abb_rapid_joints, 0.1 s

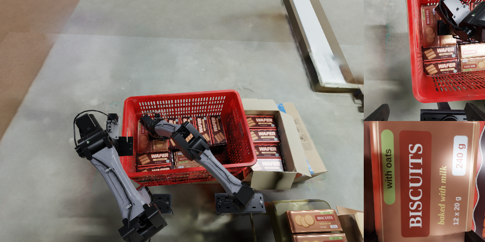R joints 48 161 119 -34 13 40, 396 178 397, 32 1 -95, 9 -100 1, 72. L joints 35 61 70 -81 13 32, 182 288 764, 37 0 -93, 2 -100 0, 91. Camera -104 46 1480, 48 0 -88, -1 -100 0
T_ROB_R: MoveAbsJ [47.7,160.8,119.0,-34.0,13.2,40.2], vmax, fine, tool0;
T_ROB_R: g_MoveTo 72.0;
T_ROB_L: MoveAbsJ [34.8,60.5,69.9,-80.5,12.6,32.0], vmax, fine, tool0;
T_ROB_L: g_MoveTo 91.0;

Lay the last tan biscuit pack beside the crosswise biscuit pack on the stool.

T_ROB_R: MoveAbsJ [48.7,151.6,114.4,-38.9,13.5,41.2], vmax, fine, tool0;
T_ROB_R: g_MoveTo 67.1;
T_ROB_L: g_MoveTo 92.0;
